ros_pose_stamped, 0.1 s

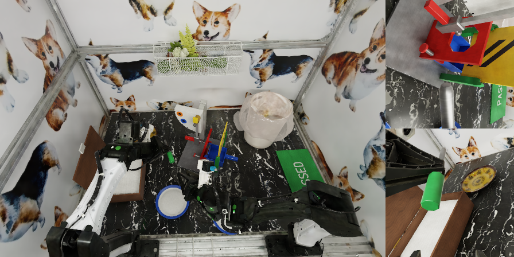R 207 97 222, 80 59 -14, 43 -72 -54, 39. L 302 165 247, 44 -63 -64, 7 -68 73, 8. Camera -128 69 894, 63 -1 -77, -3 -100 -1
right_pose: {position: {x: 0.2073, y: 0.0973, z: 0.2218}, orientation: {x: -0.755, y: -0.021, z: -0.539, w: 0.373}}
right_gripper: {position: 0.0392}
left_pose: {position: {x: 0.3025, y: 0.1648, z: 0.2470}, orientation: {x: 0.897, y: 0.122, z: 0.192, w: 0.379}}
left_gripper: {position: 0.0080}

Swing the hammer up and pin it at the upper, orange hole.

right_pose: {position: {x: 0.2115, y: 0.0989, z: 0.2372}, orientation: {x: -0.738, y: 0.039, z: -0.557, w: 0.379}}
right_gripper: {position: 0.0399}
left_pose: {position: {x: 0.3023, y: 0.1646, z: 0.2472}, orientation: {x: 0.897, y: 0.122, z: 0.192, w: 0.379}}
left_gripper: {position: 0.0000}
